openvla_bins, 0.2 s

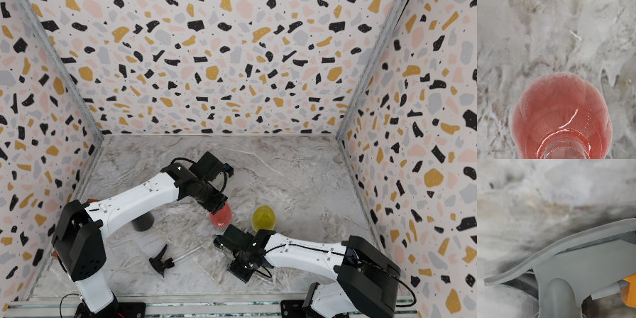R 7 347 815, -21 54 82, 51 -65 56, 52. L -76 137 839, 27 36 89, 72 54 -43, 58. Camera 874, 1 -65 -76

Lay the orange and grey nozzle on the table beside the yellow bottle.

134 136 132 125 133 123 144 96 118 102 128 121 119 168
